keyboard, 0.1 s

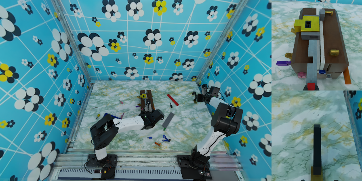R 558 797 594, 7 70 71, 100 -2 -8, 32. L 76 742 441, -3 50 87, 100 0 4, 7. Camera 883, -1 77 64, 100 1 0

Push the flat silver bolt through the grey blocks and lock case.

L> f1 w1 x7
